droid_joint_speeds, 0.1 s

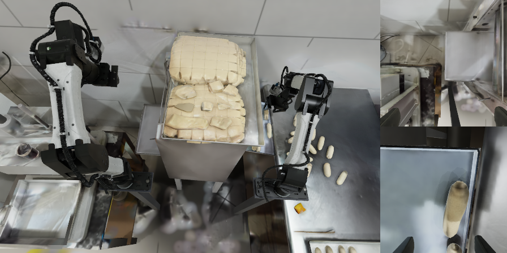R joints -12 151 107 -48 -15 -13, 453 -365 67, 0 26 -97, 1 -97 -26, 59. L joints 14 77 97 -84 5 12, 273 363 487, 45 2 -89, 1 -100 -2, 94. Camera -183 43 1047, 46 2 -89, 5 -100 0

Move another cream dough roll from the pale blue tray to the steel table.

[0.03, 0.10, 0.00, 0.18, -0.01, 0.06, 0.36, 0.00, 0.00, 0.00, 0.00, 0.00, 0.00, 0.00]
